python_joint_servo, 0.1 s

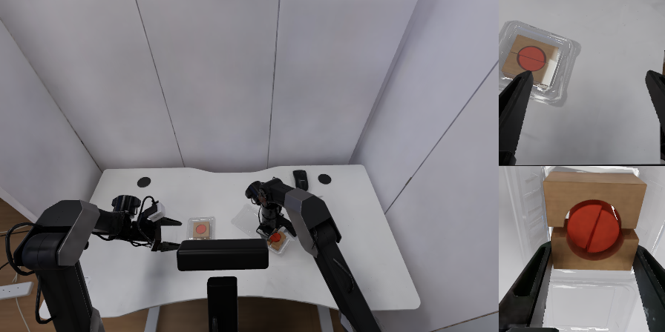R joints 32 145 -120 62 -6 156, 372 -111 37, -4 -6 -100, -82 57 0, 59. L joints 1 112 -50 4 -59 56, 324 190 133, 16 -85 -50, -92 -31 23, 88. Camera -46 -36 891, 66 0 -75, 0 -100 0
right.servo_j([0.556, 2.535, -2.093, 1.089, -0.111, 2.731])
right.gripper.move(0.059)
left.servo_j([0.012, 1.957, -0.867, 0.077, -1.025, 0.969])
left.gripper.move(0.088)

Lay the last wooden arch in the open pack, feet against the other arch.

right.servo_j([0.552, 2.520, -2.047, 1.060, -0.117, 2.730])
right.gripper.move(0.053)
